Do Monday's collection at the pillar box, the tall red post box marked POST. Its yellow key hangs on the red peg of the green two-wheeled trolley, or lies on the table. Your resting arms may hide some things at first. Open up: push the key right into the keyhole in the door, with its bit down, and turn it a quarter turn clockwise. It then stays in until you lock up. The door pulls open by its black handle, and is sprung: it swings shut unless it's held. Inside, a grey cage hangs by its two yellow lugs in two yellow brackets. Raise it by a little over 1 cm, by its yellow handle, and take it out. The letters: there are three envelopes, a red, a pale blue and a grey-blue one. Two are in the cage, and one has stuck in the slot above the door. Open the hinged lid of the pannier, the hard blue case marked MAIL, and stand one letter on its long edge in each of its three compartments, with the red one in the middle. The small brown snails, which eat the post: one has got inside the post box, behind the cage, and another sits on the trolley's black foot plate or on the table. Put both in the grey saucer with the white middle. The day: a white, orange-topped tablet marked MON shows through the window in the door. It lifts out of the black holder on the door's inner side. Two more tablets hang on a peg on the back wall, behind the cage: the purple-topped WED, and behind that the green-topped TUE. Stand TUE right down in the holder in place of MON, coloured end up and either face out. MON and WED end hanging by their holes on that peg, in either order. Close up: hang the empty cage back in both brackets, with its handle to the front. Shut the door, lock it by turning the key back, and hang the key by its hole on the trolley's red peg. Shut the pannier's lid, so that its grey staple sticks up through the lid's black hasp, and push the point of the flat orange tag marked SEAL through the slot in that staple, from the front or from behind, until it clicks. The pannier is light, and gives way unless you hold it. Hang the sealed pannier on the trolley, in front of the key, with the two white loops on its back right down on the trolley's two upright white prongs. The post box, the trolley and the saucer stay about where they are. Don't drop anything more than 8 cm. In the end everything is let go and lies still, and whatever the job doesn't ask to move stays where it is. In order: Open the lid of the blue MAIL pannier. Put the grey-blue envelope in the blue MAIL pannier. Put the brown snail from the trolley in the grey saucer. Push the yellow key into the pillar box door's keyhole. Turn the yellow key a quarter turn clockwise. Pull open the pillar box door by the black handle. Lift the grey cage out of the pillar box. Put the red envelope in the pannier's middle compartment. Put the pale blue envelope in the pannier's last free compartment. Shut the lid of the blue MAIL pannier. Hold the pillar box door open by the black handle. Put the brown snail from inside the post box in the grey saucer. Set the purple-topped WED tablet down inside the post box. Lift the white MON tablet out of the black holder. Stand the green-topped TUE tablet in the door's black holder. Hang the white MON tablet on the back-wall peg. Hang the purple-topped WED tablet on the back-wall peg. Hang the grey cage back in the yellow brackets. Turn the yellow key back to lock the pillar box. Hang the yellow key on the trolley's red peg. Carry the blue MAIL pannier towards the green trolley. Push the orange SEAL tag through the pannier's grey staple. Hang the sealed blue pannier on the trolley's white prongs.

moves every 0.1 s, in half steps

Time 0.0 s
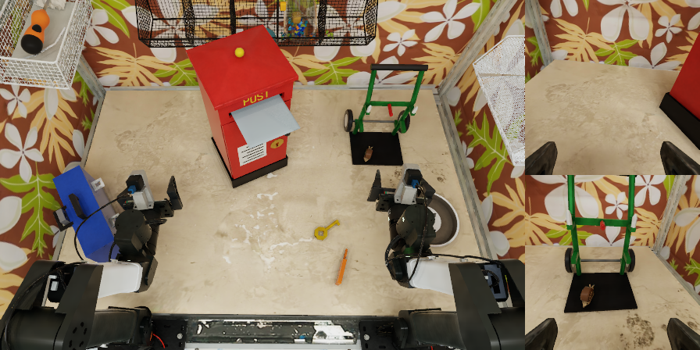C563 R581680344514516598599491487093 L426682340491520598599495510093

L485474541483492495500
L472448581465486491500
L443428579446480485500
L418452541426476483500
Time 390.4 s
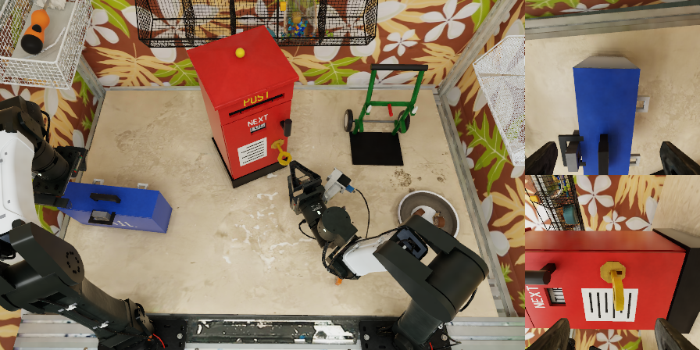C563 R513672343457498590500600503072 L386668326492600501509500600092

R489506528 L500504494
R491512527 L500504494
R491512529 L499504496
R492512518 L499502496
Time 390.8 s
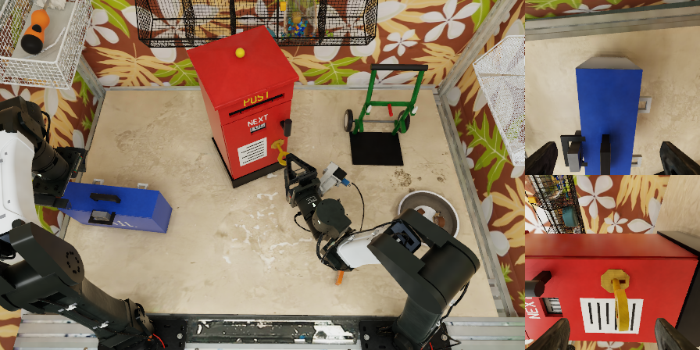C563 R511672347458497591500600503072 L386668325491600500509501600092

R493512515
R493512515
R492512518
R492512518
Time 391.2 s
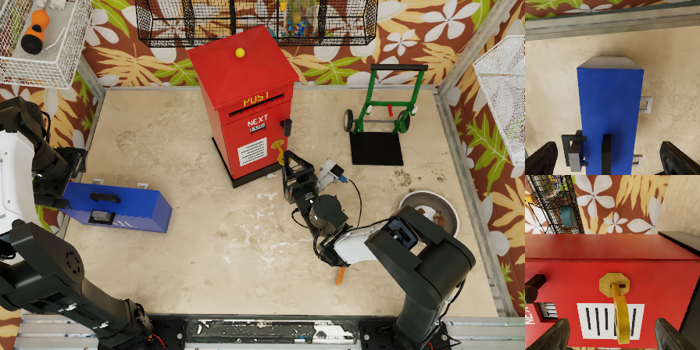C563 R510672350458497591500600503072 L386668325491600500509501600092

R492510518
R493510515
R497512510
R501512504
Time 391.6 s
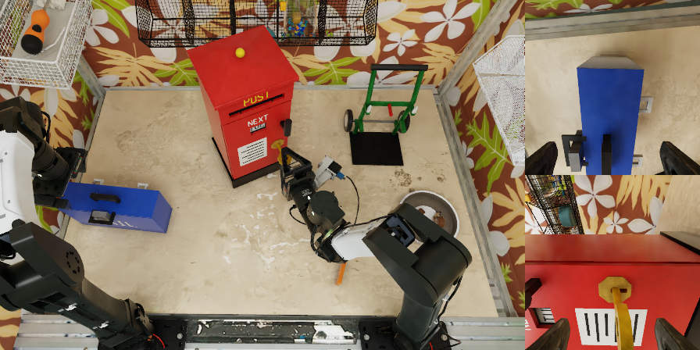C563 R509672351458498591500600503072 L386668325491600500509501600092

R501512503
R503512503
R501510503
R501510503
R501510503
R501510503
R501510503
R501510503
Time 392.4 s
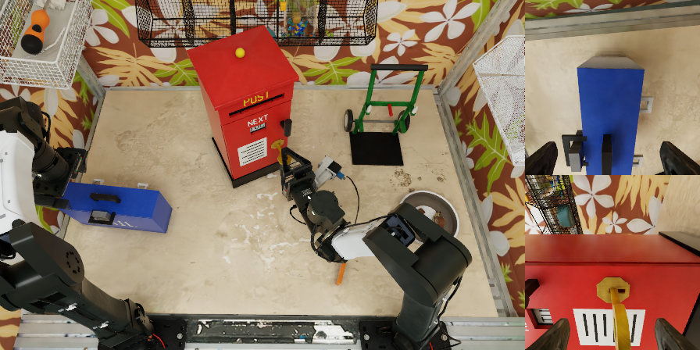C563 R509673352458498591501600502072 L386668325491600500509501600092

R501508503
R500506500
R500506500
R500504500
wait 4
R500502500500500500495
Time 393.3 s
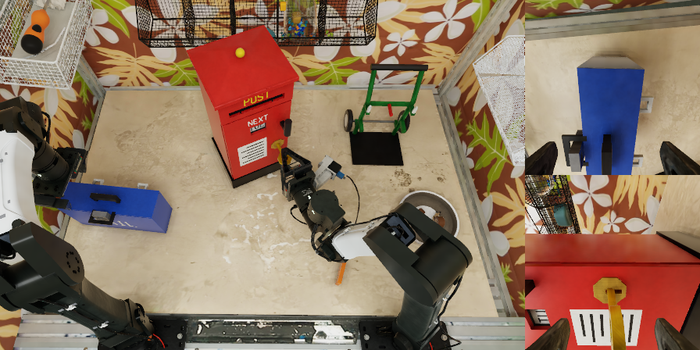C563 R509673352457499590501600501071 L386668325491600500509501600092

R502502501500500500495
R502502501500500500492
R502500501500500500492
R500500500500500500492
